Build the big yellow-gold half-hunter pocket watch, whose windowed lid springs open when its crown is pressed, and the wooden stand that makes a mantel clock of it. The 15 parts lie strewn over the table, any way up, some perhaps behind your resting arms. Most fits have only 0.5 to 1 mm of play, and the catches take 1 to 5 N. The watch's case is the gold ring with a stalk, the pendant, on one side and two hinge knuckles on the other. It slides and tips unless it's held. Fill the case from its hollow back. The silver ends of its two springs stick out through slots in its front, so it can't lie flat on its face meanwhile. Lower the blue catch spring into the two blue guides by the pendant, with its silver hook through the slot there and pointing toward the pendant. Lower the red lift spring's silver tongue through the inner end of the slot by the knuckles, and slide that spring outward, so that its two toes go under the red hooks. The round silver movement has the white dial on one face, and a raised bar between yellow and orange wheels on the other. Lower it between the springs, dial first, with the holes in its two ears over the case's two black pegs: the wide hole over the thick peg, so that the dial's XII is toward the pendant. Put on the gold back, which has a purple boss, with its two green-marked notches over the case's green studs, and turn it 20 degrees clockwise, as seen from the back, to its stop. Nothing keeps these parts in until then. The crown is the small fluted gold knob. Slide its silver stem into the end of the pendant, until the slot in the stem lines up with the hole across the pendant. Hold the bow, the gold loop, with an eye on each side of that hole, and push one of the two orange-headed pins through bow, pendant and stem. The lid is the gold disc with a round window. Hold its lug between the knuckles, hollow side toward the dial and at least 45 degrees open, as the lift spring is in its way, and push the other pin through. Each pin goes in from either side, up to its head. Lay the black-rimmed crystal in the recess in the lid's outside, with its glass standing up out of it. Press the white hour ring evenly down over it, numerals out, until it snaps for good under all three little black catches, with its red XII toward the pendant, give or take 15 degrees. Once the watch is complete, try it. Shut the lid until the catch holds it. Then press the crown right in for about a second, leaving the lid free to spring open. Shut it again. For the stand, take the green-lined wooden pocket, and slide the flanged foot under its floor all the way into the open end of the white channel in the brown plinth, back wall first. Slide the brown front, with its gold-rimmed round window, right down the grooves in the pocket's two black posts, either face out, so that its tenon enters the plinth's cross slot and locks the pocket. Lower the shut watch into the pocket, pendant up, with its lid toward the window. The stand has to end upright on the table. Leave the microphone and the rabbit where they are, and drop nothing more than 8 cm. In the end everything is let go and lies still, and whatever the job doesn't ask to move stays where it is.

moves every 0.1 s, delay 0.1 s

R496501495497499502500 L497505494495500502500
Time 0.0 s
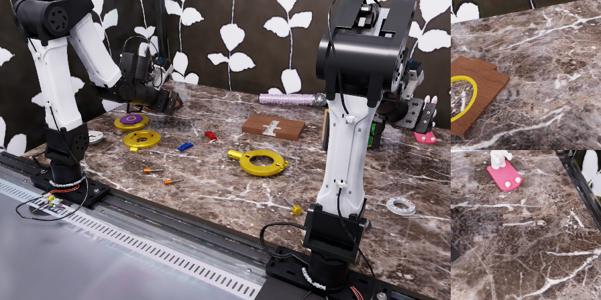C528 R604599458563559551569489428095 L456613537540543581585515449094

R492502490494499505500 L493509488490500505500
R488502485491498507500 L491511483486500507500
R486498483490497507500 L490510482485500507500
R481474480493496507500 L489488479486499506500
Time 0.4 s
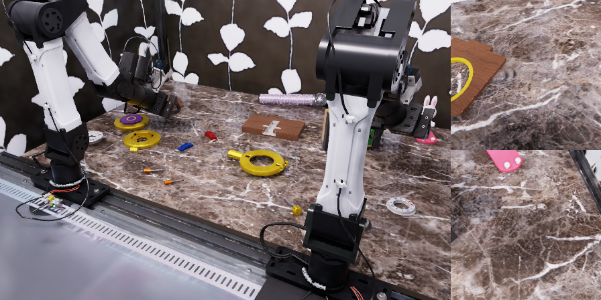C528 R602602455559566546570487430095 L454616534538553576584515448094

R477454476495494507500 L486469475486498505500
R471443469495493508500 L484450470486498504500
R467444463494492510500 L481447466485497503500
R463454456490491512500 L477458459481497505500
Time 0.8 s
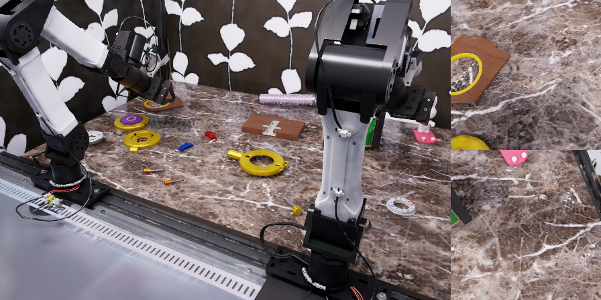C528 R596589449553570547574489433095 L451602528536559573584514448094

R459464452487491514500 L474468453477497507500
R457467450486490514500 L473469452476497507500
R456466449487490515500 L473465452477498506500
R455463447487490514500 L473463451478498506500
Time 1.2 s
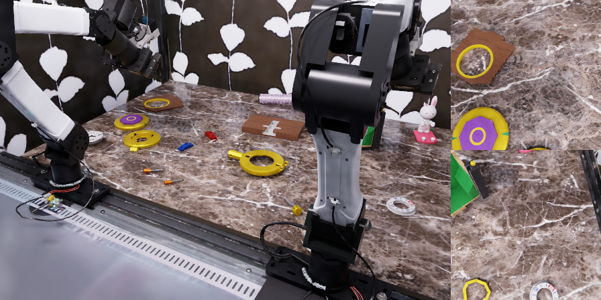C528 R587573438543578546579492439095 L446584519532569565585510448094

R454463447487490514500 L473462449478498506500
R453464446487490515500 L474462447477498506500
R452465444487490515500 L473462447477497506500
R464475458490492512500 L478469457480497505500
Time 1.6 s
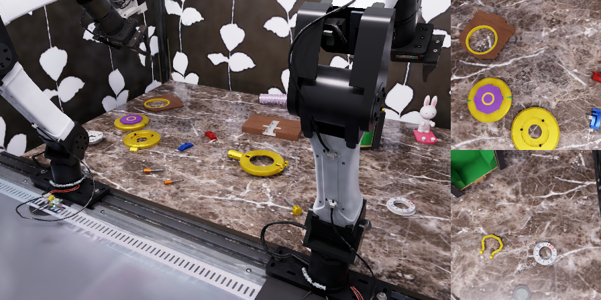C528 R577558426532584544584496446095 L440566508529578556585506448094

R476487473493494508500 L483477466484498503500
R486497486495496506500 L487484474487498502500
R491500492496498504500 L491493481490499501500
R494495495499498502500 L494492486493499501500
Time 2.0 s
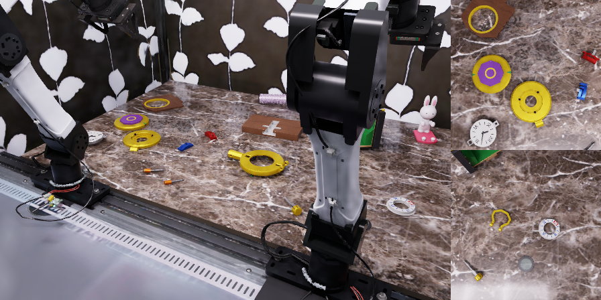C528 R571552419525588541586498450095 L435555501526584548586503449094

R496493496501499501500 L495491488495499500500
R496491497 L496487491497499500500
R497492497502499500500 L497487492
R497493498 L496490493497499499500
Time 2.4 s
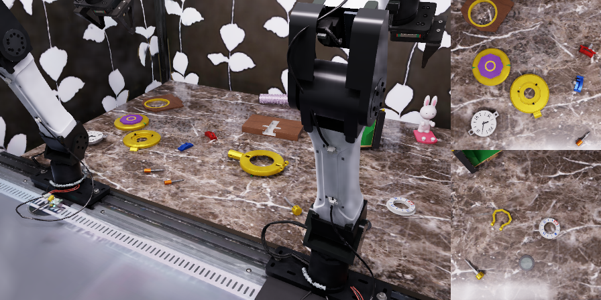C528 R571550419525588541586499450095 L434552499525585546586502449094

R497494497 L497492493497499499500
R497493498501499500500 L497493494497499499500
R497494498 L498492493
R497495497501499500500 L498493494
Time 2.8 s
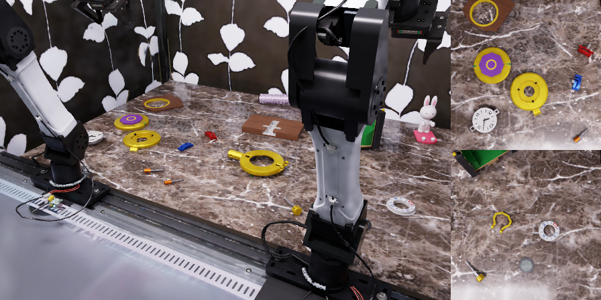C528 R571549419526587542586499450095 L434549498525586545586501450094

R496496497 L498496495
R496497497 L498499495
R496497497 L499500496
R496497497 L499499497
